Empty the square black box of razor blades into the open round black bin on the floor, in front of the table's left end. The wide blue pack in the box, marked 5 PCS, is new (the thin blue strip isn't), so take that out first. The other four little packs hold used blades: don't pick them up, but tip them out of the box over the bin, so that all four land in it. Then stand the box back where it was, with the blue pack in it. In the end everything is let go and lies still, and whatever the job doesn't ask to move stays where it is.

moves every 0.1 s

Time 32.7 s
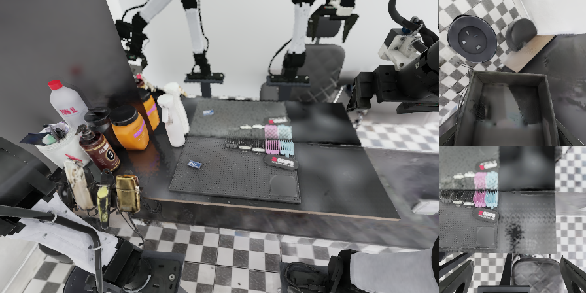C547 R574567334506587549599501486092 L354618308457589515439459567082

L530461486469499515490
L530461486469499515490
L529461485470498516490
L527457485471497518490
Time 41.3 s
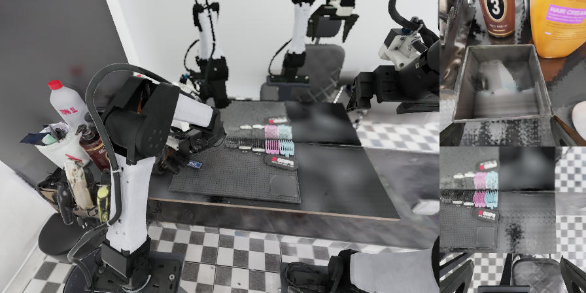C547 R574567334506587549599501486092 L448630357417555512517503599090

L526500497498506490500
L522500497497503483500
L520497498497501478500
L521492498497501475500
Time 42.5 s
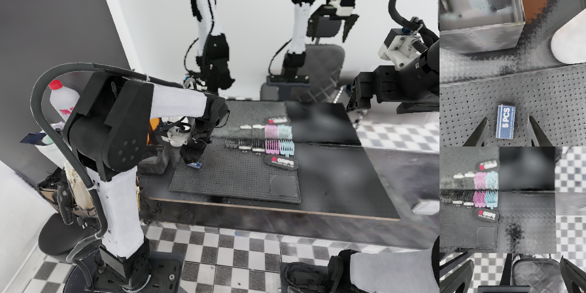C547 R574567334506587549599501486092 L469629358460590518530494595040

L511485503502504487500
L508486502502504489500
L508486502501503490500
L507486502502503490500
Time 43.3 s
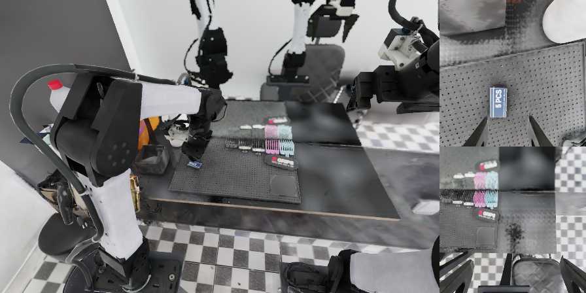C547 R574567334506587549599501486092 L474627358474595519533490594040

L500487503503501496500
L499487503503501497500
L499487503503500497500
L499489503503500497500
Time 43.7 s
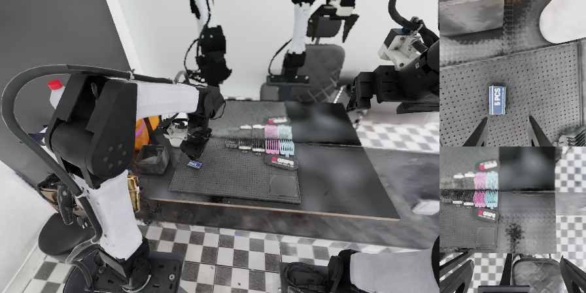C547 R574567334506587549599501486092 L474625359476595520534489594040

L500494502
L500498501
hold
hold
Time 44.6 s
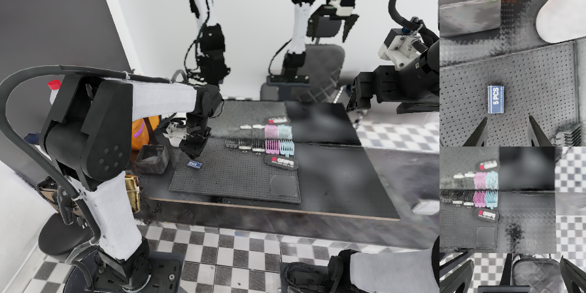C547 R574567334506587549599501486092 L474624359478595522534487593040

L496532493490501505500
L495538491488501506500
L495534491489500506500
L496527492491500505500
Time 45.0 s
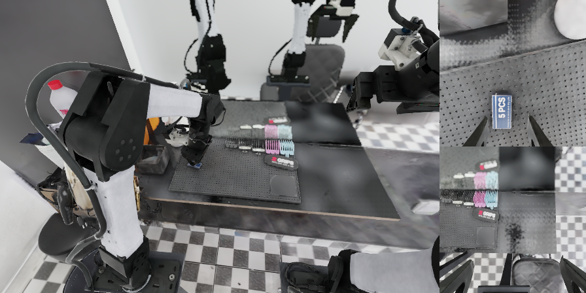C547 R574567334506587549599501486092 L473632358474595514536496593040

L497519494494500504500
L497514495496500503500
L498511496496500502500
L498511496496500502500
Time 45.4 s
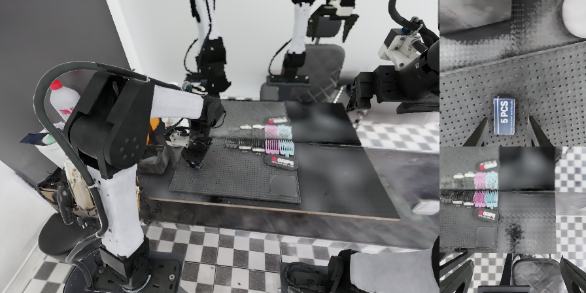C547 R574567334506587549599501486092 L473634357473595512536498593040

L498511497497500502488
L498511497497500502488
L498509497497500502494
L499507498
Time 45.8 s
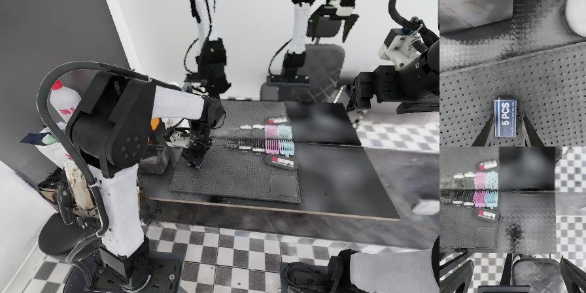C547 R574567334506587549599501486092 L473635357472595511536499593028

L499507498
L499507498
L499506498498500502487
L499506498498500502487
L500506500499500501493
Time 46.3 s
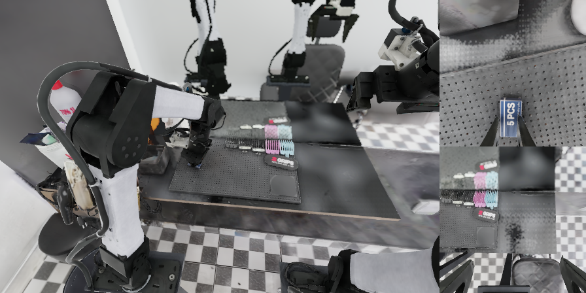C547 R574567334506587549599501486092 L472635356471595510536501593017

L500507502
L501507502
L501506502
L501506502
L501506502
L501503503501500500500
L502500504502500499500
L503490506505500498500
L504479508508500496500
L500469510511500495500
L496459509512499495500
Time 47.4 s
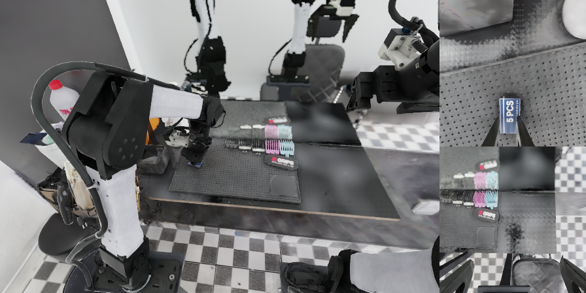C547 R574567334506587549599501486092 L472632357473595514536497593015

L485454508511499496500
L476456506509499497500
L469461503507498499500
L466464501506498499500
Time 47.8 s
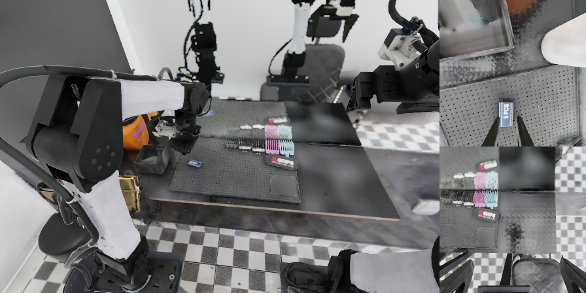C547 R574567334506587549599501486092 L466623359475595519533489594015

L464471500505496500500
L462476500505494500500
L462482500504491500500
L465485499504491500500
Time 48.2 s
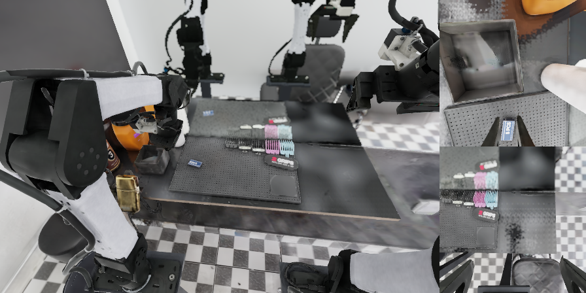C547 R574567334506587549599501486092 L451618360473595519523487596015

L473486499504492500500
L478486499504494500500
L481485499504495500500
L483485499504495500500
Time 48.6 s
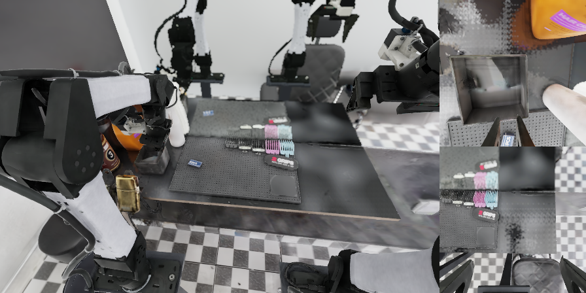C547 R574567334506587549599501486092 L443618360472594517515487598015

L486485499504496500500
L489485500504496500500
L491485500504497500500
L492485501505497500500
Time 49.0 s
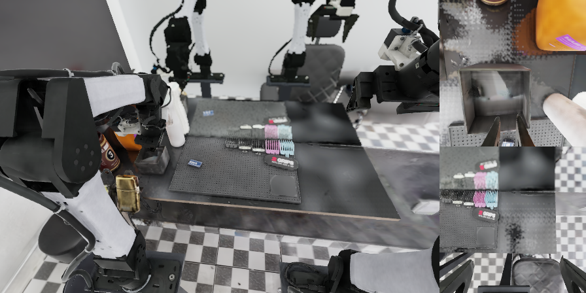C547 R574567334506587549599501486092 L440618360471595515511487599015

L491485502505497500500
L491485502505497500500
L493485501505498500500
L496485501505499500500
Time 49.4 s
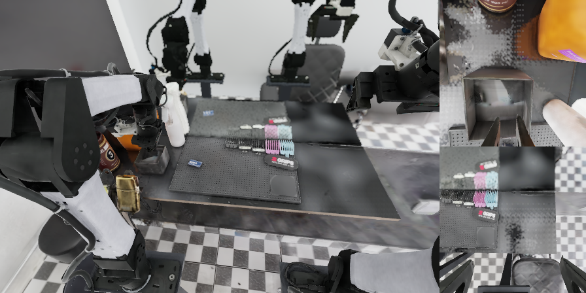C547 R574567334506587549599501486092 L437618360471595514508487599015

L498485501504500500500
L499485501504500500500
L499485501505500500500
L500486503505500500500
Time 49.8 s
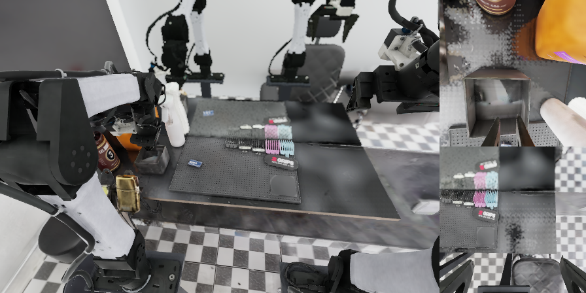C547 R574567334506587549599501486092 L437616360471594517508485598015

L500491501
L500496501
L500499501
L500499502
L500498502
hold
L500499502
L500499502
L500499502
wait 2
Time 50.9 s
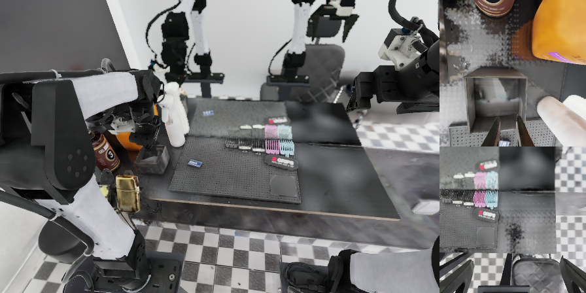C547 R574567334506587549599501486092 L437614360471594519508483598015

hold
hold
hold
hold
L504500500499501500534
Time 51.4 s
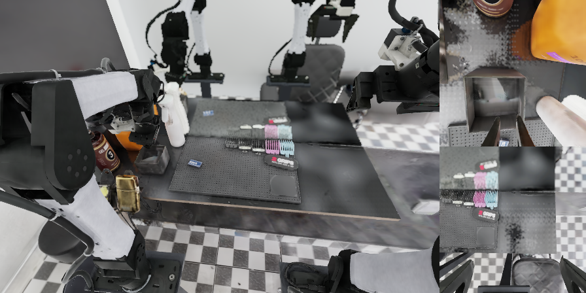C547 R574567334506587549599501486092 L437614360471594519508483598024

L509500499499503500534
L521501500500507500516
L532502499500511500500
L540502497499513500500
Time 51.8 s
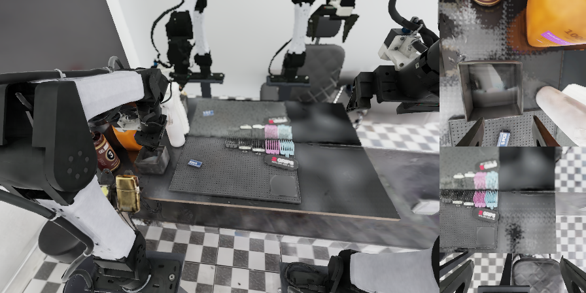C547 R574567334506587549599501486092 L444613360472594521516483597049

L541503496499513500500
L540506497499512500500
L539510499498510499500
L537518501497506498500
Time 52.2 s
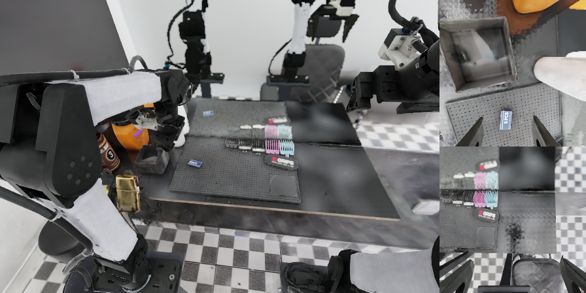C547 R574567334506587549599501486092 L457614360476594524530483594049

L536525504496503496500
L536531503495501496500
L536532502494501495500
L531533498493501497500
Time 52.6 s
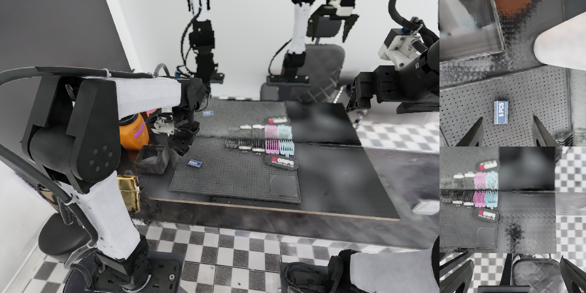C547 R574567334506587549599501486092 L466622361478595521534487593049

L525531494493502498500
L518526493493501499500
L513524493493501500500
L509523494494500500500
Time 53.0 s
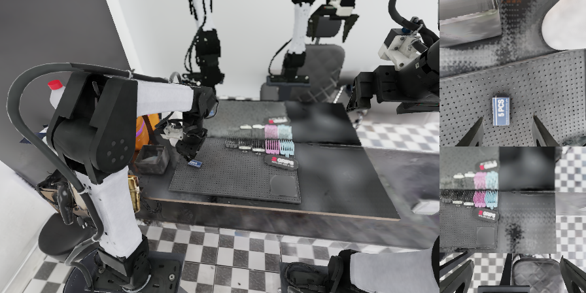C547 R574567334506587549599501486092 L471628360477596516536493593049

L507522493494500500500
L507518494495500500500
L506517494495499500500
L505517494495499500500
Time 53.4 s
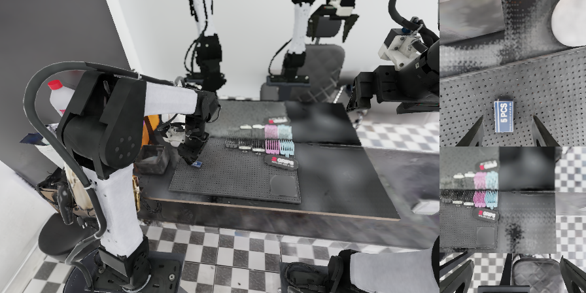C547 R574567334506587549599501486092 L471632359476596512536497593049

L505517494495499500500
L505515495496499500500
L505514495496499500500
L505513495497499499500
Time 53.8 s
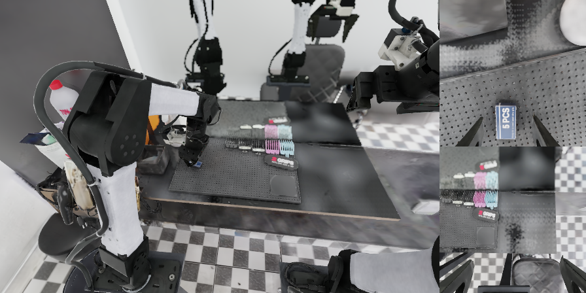C547 R574567334506587549599501486092 L471634358475596510536500593049

L505511496497499499500
L505510495
L505510496
L505510496
L505510496
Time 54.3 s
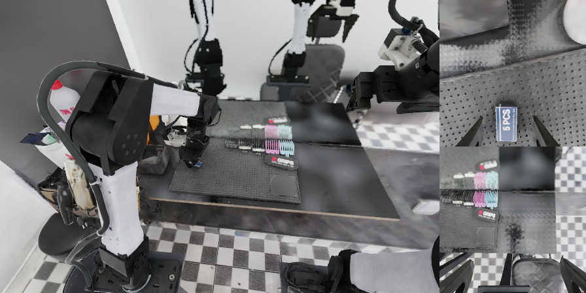C547 R574567334506587549599501486092 L471635358475596509536501593049

L505508496
L503504498
L502502499
L500502499
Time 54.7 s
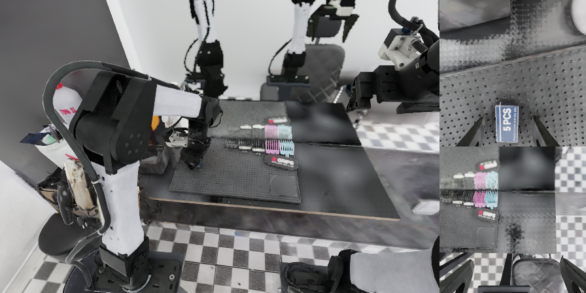C547 R574567334506587549599501486092 L472636358476597507536502593049

hold
hold
hold
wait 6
L499501499500501501466
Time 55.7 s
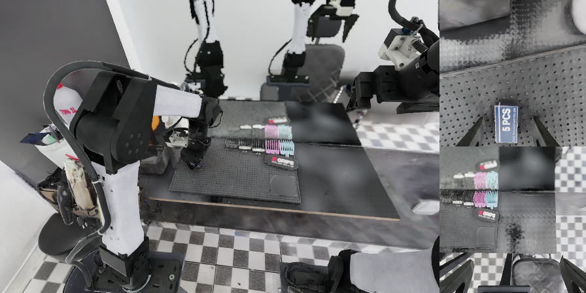C547 R574567334506587549599501486092 L472636358476597508535501594049

L499501499500501501466
L499501498500500501484
L498501498499500501493
L498501498499500501493
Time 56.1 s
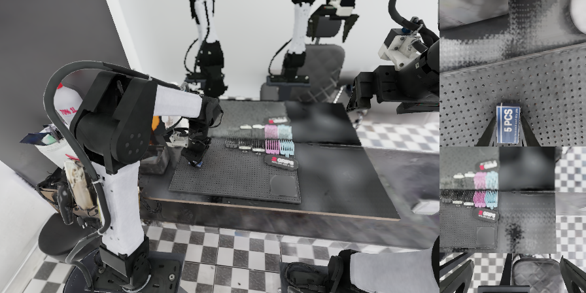C547 R574567334506587549599501486092 L472636358476597508536501593023

L498501498499500501493
L498500499
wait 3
L499497501501500500490
L500494502502500499490
L501486503505500498490
L502478505507500497490
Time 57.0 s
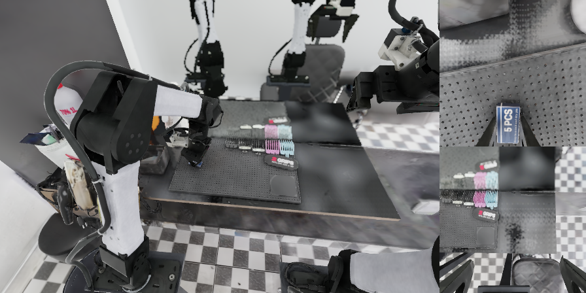C547 R574567334506587549599501486092 L472636358476597508536501593023

L500468506510500496490
L499458508512500495490
L490456507511499495490
L481460505510499496490
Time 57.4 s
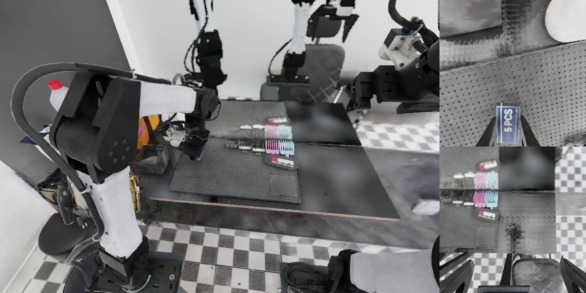C547 R574567334506587549599501486092 L472628359480596517535491593023

L471464502507498498490
L467467499505498499490
L466470499505498499490
L465472499505497499490
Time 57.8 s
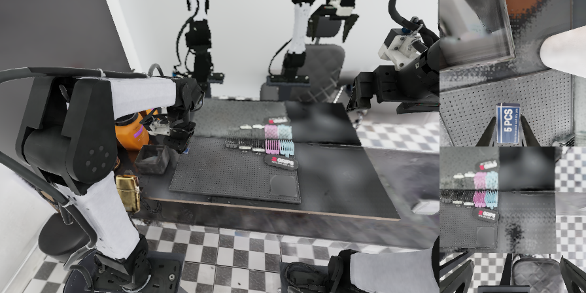C547 R574567334506587549599501486092 L463621360479596519531488594023

L463477499504495500490
L462482500504493500490
L462487500503491500490
L464489499503491499490
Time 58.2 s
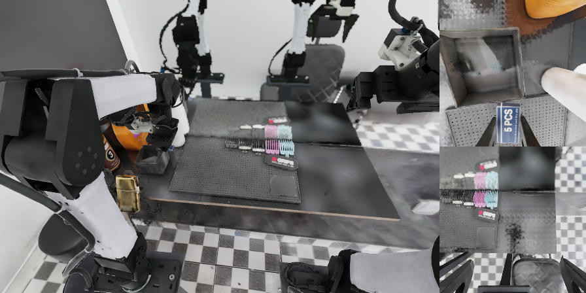C547 R574567334506587549599501486092 L449618360477596518520487597023

L472489499503493499490
L478488498503494499490
L482488499503495499490
L484488500504496499490
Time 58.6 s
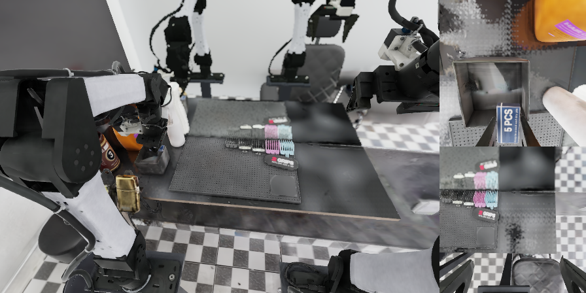C547 R574567334506587549599501486092 L442618360475596515513487598023

L486487500504496499490
L488487500504497499490
L490487500504498499490
L490487501504498499490
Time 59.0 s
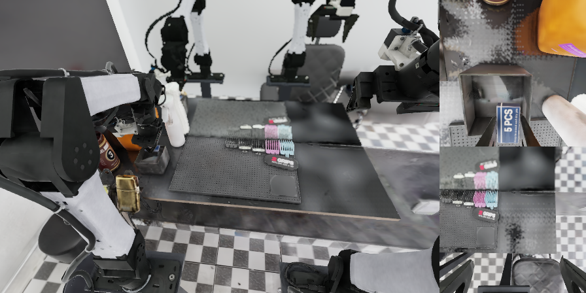C547 R574567334506587549599501486092 L438618360475596514509487599023

L490487501504498500490
L490487501504498500490
L492487501504499499490
L494487501504499499490
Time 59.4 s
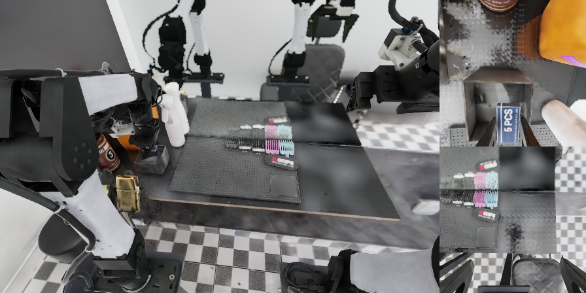C547 R574567334506587549599501486092 L436618360474596514506487599023

L497487502504500500490
L498487502504500500490
L498487502504500499490
L498487502504500499490
L498488502504500499490
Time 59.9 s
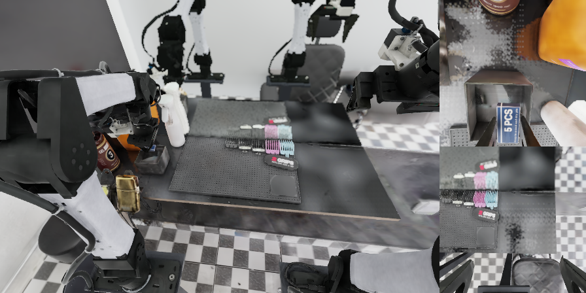C547 R574567334506587549599501486092 L435616360474595515506486599023

L500491503503501499490
L501495502
L501497502
L501498502
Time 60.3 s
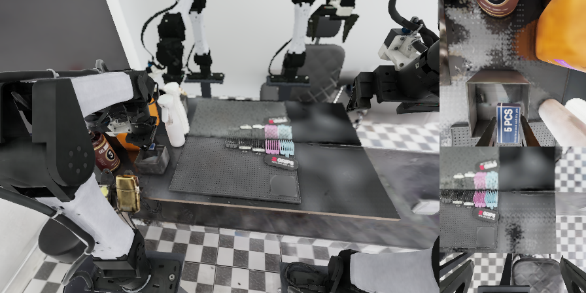C547 R574567334506587549599501486092 L435615359475595516507485599023

L501497503
L501498503
L500498502
hold
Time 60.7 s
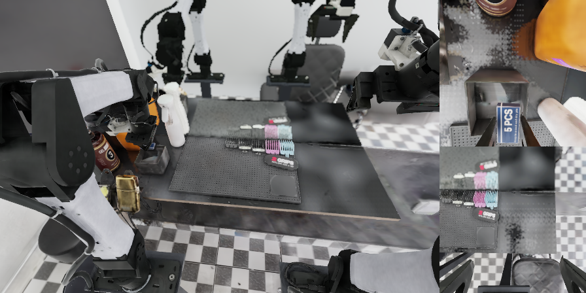C547 R574567334506587549599501486092 L435615360475595517507484599023

hold
L500503500499500501490
L500507500498500501490
L501516499495500501490
L501524497491500501490
L501532496489500501490
L501535496488500501490
L501532495489500501490
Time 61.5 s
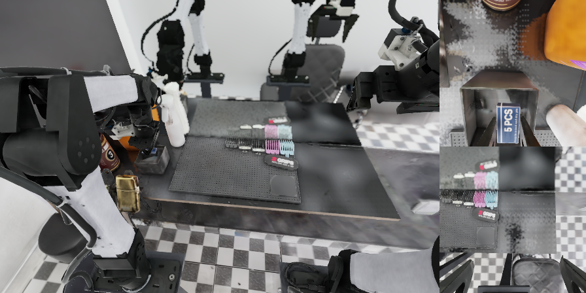C547 R574567334506587549599501486092 L435621359475596509507492599023

L501529494490500501490
L501523495492500501490
L501520495493500501490
L501516496494500501490
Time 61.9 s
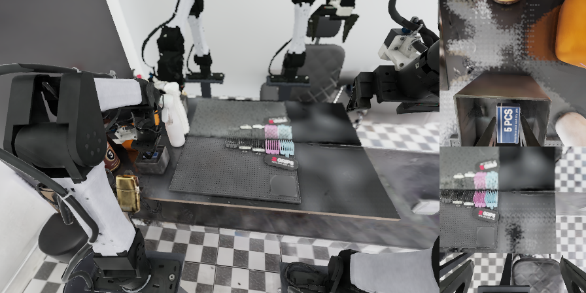C547 R574567334506587549599501486092 L435625359475597504507497600023

L501514497495500501490
L501512498496500501490
L501511498496500501490
L501511498496500501514
